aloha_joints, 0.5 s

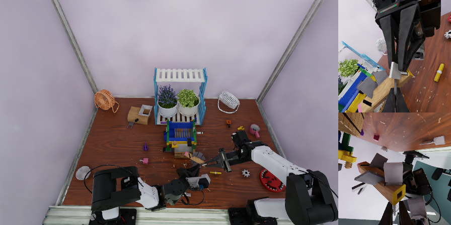R joints 9 78 41 -45 -72 78, 183 -112 152, -11 94 -31, -92 -22 -33, 10. L joints -77 100 26 67 -34 39, 177 -70 134, 72 -69 -11, -56 -48 -67, 3. Camera -115 58 882, 64 0 -77, 0 -100 0
[-1.346, 1.749, 0.461, 1.170, -0.597, 0.683, 0.03, 0.154, 1.358, 0.708, -0.787, -1.262, 1.356, 0.11]

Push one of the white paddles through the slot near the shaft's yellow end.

[-1.348, 1.751, 0.463, 1.159, -0.603, 0.683, 0.00, 0.151, 1.373, 0.723, -0.820, -1.278, 1.323, 0.11]
